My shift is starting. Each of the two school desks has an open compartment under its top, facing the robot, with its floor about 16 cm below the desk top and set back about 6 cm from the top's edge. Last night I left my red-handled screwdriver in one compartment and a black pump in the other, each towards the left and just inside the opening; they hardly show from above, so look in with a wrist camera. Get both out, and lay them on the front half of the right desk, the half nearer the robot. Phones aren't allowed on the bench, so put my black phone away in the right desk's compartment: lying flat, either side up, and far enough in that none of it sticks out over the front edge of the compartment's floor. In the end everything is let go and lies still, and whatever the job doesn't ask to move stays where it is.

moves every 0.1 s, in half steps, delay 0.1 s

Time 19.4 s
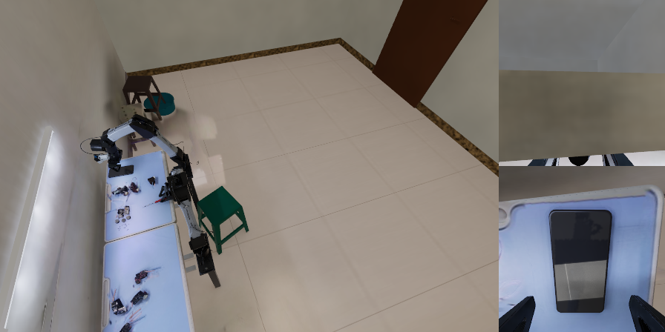C551 R287812496485599497476500597092 L364821440423553464543500410040

L501504507
L502500505
L506486502
L508472501
L538444497503502497500
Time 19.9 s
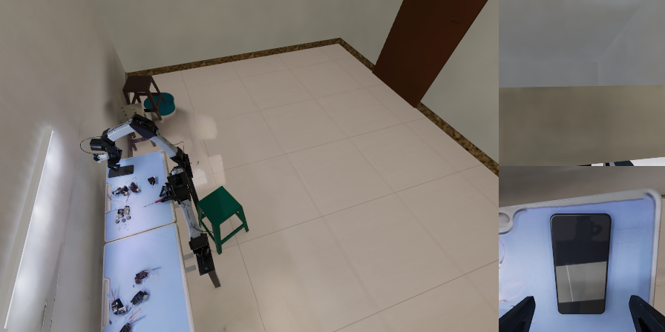C551 R287812496485599496477501597092 L365821440424554463542497409040

L565420495510504496500
L601414482518506493500
L624422464524506490500
L628456444520504489540
L622480437516502487540
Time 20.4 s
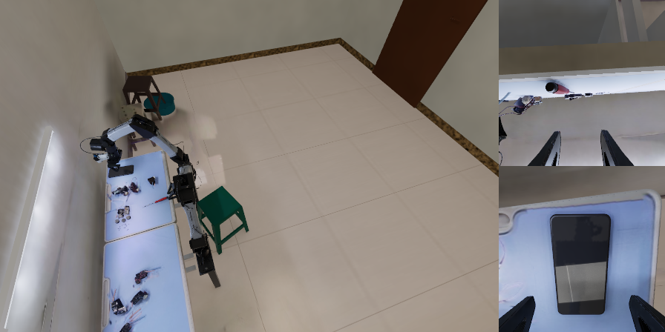C551 R287812496484599496477501597092 L383809438425558469535495406051

L604494435514498488530
L589496440515496489512
L562494452514494493506
L542494462511494494500
L521496472510492498500
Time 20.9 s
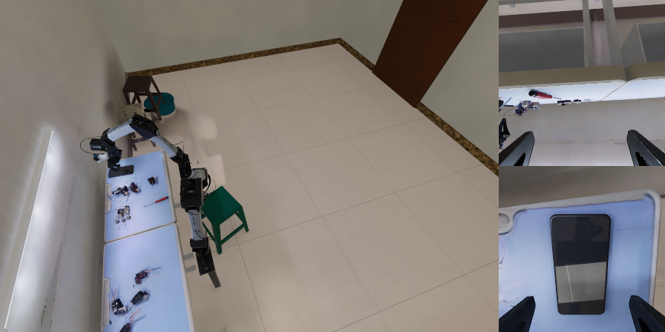C551 R287812496484599496477501597092 L402808429428564475530496405091

L510496476507492499500
L504494480507494499500
L502494481504496500500
L502492481504496500500
L502492481504496500500
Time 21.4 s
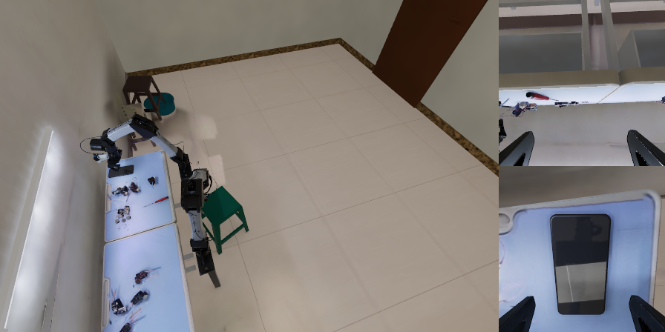C551 R287812496484599496477501597092 L404808428429566475531498405092

L501494487
L501498492
L500500496
hold
hold
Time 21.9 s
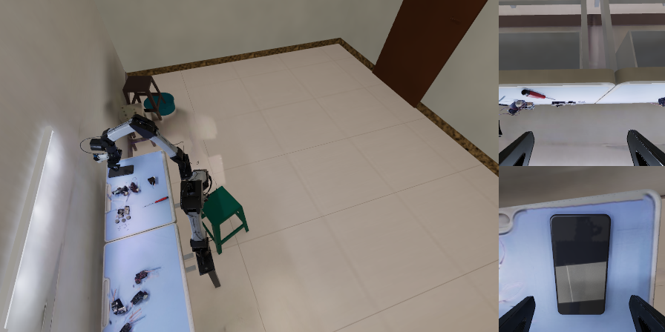C551 R287812496484599496477501597092 L404807426429566475533500405092

hold
R498512499
R496524498
R501542498
R509552499501500494500
R520558500502500490500
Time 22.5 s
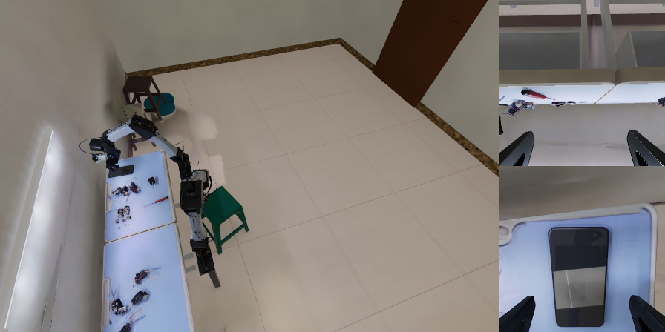C551 R283814495480598495477500597092 L404807426429566475533500405092

R526550500501500487500
R526544500502500490500
R522538499501500492500
R524540499501500492500
R526540500501500492500
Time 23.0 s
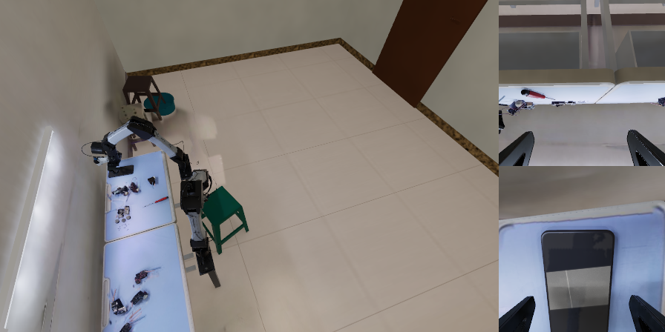C551 R283820495481598495477500597092 L404807426429566475533500405092

R526540500502500490500
R526534500502500490500
R524532499501500492500
R525532498501500492500
R527528498501500492500
